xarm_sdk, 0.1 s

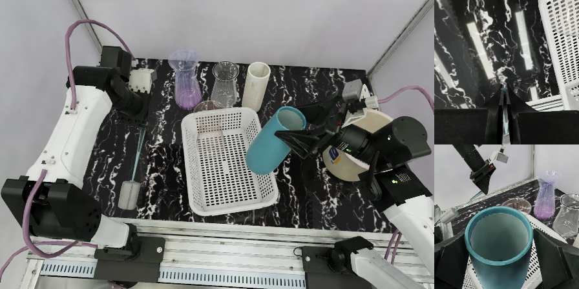R 255 -87 360, 43 90 8, 90 -41 -13, 75. L 318 275 204, 33 -20 -92, -19 -97 14, 1. Camera -38 57 810, 45 1 -89, 6 -100 2
right.set_servo_cartesian([255.1, -87.0, 360.0, -58.8, -81.3, -56.1])
right.set_gripper_position(748)
left.set_servo_cartesian([318.3, 275.2, 204.5, 171.4, -21.2, -7.8])
left.set_gripper_position(14)

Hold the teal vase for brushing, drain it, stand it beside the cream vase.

right.set_servo_cartesian([267.3, -114.8, 352.4, -70.9, -76.8, -48.4])
right.set_gripper_position(337)
left.set_servo_cartesian([333.9, 298.4, 159.1, 174.3, -14.8, -5.2])
left.set_gripper_position(0)
